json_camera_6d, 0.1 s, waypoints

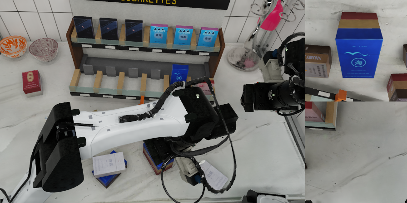R 288 -2 669, -6 12 99, 100 0 6, 84. L 36 116 663, -22 32 92, -86 39 -34, 84. Camera 742, 5 -59 -80
{"right": {"position": [0.288, -0.002, 0.669], "rotation": [-0.010, -0.993, 0.115, 0.998, -0.003, 0.062], "gripper": 0.084}, "left": {"position": [0.036, 0.116, 0.663], "rotation": [0.470, 0.862, -0.190, -0.856, 0.392, -0.339], "gripper": 0.084}}

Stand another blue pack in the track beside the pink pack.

{"right": {"position": [0.288, -0.002, 0.668], "rotation": [-0.023, -0.993, 0.113, 0.998, -0.015, 0.065], "gripper": 0.084}, "left": {"position": [0.042, 0.117, 0.668], "rotation": [0.478, 0.857, -0.191, -0.853, 0.401, -0.334], "gripper": 0.084}}
